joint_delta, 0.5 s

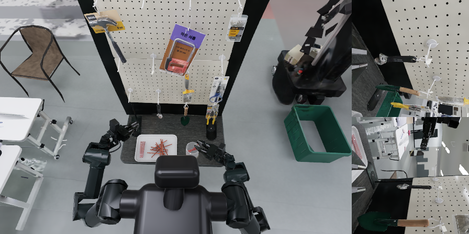R joints 14 -27 7 -104 -24 -3 45, 421 -125 239, 54 84 -3, 84 -54 -2, 25. L joints 8 34 13 -123 28 39 -38, 486 251 342, 71 -65 -28, -67 -74 0, 15. Camera -160 -28 1394, 56 3 -83, 3 -100 -2

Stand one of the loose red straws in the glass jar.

R307470559699468479742498 L296681173578380630380499
